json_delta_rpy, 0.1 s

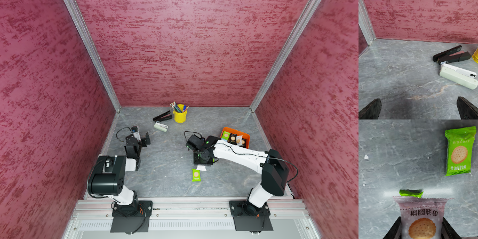R 212 -61 104, 15 -1 -99, -6 -100 0, 41. L 397 315 115, 96 5 -28, 7 -100 5, 92. Camera -131 74 893, 64 -1 -77, -1 -100 1

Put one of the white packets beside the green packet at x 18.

{"right": {"position": {"x": -5.3, "y": 12.2, "z": -3.5}, "rotation": {"roll": 0.0, "pitch": 0.0, "yaw": 0.9}, "grip": 0.43}}
